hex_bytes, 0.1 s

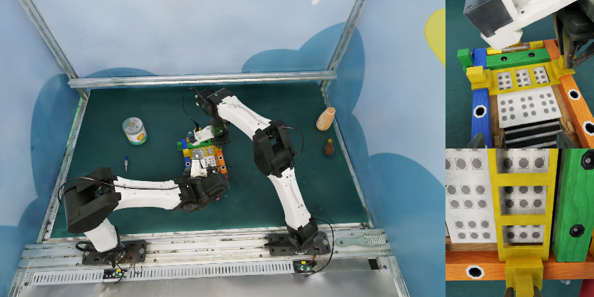R -14 860 565, -2 100 -1, -22 0 98, 12. L -78 832 448, -4 48 87, 100 0 4, 54. Camera 946, 0 84 54, 100 0 0

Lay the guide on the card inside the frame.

8077FF822800800800FFF80080080080080080069C
